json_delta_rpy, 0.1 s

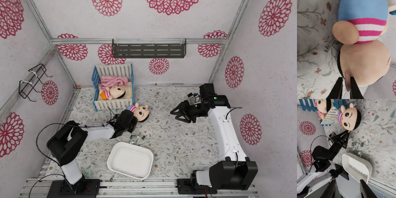R 273 -193 281, 25 71 -65, -19 -63 -76, 40. L 370 29 67, 65 -35 -67, 59 -32 74, 13. Camera -129 -67 889, 64 1 -77, 0 -100 -2

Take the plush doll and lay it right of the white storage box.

{"right": {"grip": 0.43}, "left": {"grip": 0.00}}
